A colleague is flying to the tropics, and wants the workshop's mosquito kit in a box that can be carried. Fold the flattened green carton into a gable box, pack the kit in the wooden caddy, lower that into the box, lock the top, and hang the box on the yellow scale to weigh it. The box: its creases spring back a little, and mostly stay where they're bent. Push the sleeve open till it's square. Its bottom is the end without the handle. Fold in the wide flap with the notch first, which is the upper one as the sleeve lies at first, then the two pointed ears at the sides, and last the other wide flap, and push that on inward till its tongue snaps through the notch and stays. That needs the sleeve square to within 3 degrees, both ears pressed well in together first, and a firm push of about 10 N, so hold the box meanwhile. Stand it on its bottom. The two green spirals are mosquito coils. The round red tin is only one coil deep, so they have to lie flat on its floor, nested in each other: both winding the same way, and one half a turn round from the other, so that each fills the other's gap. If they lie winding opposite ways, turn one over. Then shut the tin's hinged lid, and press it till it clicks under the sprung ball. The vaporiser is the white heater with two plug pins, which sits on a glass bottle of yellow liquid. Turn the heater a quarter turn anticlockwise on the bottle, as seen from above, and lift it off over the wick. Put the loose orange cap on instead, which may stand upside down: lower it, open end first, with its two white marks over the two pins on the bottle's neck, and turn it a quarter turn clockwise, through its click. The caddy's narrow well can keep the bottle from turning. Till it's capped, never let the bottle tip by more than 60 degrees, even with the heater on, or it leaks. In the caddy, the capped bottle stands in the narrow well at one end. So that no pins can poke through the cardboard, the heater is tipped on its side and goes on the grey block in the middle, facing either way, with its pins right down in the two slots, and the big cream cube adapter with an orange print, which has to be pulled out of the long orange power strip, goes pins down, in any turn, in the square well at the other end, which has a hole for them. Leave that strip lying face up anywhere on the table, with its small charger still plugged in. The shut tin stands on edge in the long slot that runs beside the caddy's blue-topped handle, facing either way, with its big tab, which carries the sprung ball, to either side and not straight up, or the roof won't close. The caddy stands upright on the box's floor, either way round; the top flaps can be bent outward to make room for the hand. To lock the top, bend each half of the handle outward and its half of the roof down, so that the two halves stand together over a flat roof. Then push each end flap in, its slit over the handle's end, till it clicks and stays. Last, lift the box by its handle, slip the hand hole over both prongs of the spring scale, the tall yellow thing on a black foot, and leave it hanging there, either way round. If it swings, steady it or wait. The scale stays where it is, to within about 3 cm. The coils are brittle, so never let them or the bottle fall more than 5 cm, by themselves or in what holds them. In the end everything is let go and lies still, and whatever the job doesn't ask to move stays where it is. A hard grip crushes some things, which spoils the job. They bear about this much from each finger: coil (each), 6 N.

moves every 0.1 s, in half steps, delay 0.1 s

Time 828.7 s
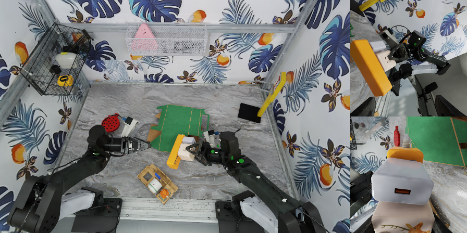C557 R507690329412538529538592493058 L470671327600500497499410457079

R409358483597436557490
R425364478592444552490
R451376478577458543490
R470384479565470535490
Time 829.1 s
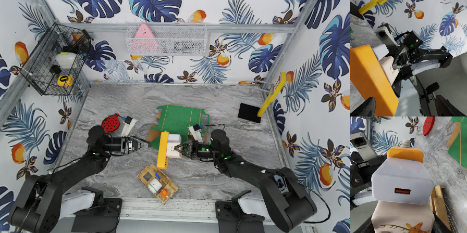C557 R494684329402517513520595522058 L470670328600500497498411455079

R483392486555480529490
R488406489546484525490
R488414489541486522490
R489420492537488520490
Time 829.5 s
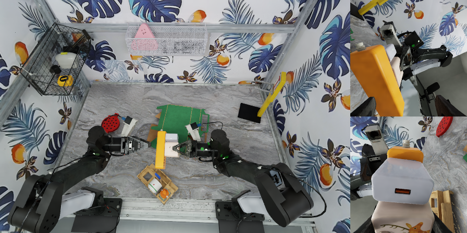C557 R493680328401510508513594532058 L470670328600499497498411454079

R490428493533490518490
R494442494528494515490
R497460496521498511490
R501476498514500508490
